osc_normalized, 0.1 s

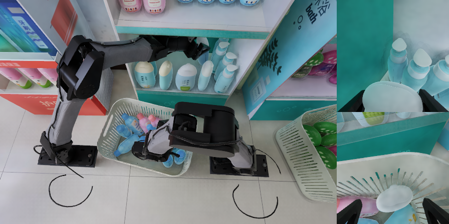R 149 -90 177, 76 -30 -57, -37 -93 1, 91. L 450 -171 344, 46 -80 -39, -87 -50 2, 74. Camera -99 -64 905, 39 2 -92, 5 -100 0

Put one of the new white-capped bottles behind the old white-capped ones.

[0.001, -0.006, -0.003, -0.006, -0.001, -0.004, -1.00, -0.005, -0.019, -0.009, 0.027, 0.010, -0.026, 0.25]
